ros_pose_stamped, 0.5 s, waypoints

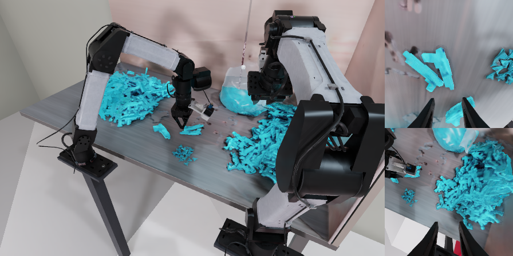R 257 -190 269, 44 21 -87, 42 -91 0, 34. L 310 99 52, 0 2 -100, -97 -22 0, 42. Camera -314 -297 602, 68 39 -62, 50 -87 0
right_pose: {position: {x: 0.2574, y: -0.1896, z: 0.2686}, orientation: {x: -0.944, y: -0.209, z: -0.247, w: 0.056}}
right_gripper: {position: 0.0336}
left_pose: {position: {x: 0.3102, y: 0.0988, z: 0.0516}, orientation: {x: -0.782, y: 0.623, z: 0.006, w: 0.005}}
left_gripper: {position: 0.0423}

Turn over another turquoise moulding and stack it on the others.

right_pose: {position: {x: 0.2573, y: -0.1897, z: 0.2686}, orientation: {x: -0.945, y: -0.208, z: -0.247, w: 0.055}}
right_gripper: {position: 0.0342}
left_pose: {position: {x: 0.3211, y: 0.0739, z: 0.0508}, orientation: {x: -0.852, y: 0.524, z: 0.002, w: 0.001}}
left_gripper: {position: 0.0434}
